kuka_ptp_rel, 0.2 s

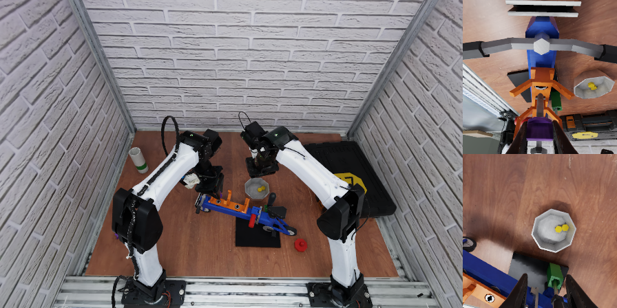R joints 39 119 126 -82 7 23, 360 -39 192, 24 6 -97, 25 -97 0, 39. L joints -26 104 99 -84 21 -102, 277 104 182, -15 -33 -93, 96 -27 -6, 23. Camera -115 66 891, 63 -1 -78, 1 -100 2

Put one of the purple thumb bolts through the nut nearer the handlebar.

R: GRIP(38.7)
L: PTP_REL {A1 0.28, A2 -0.11, A3 -0.85, A4 0.56, A5 0.00, A6 0.29}
L: GRIP(0.0)
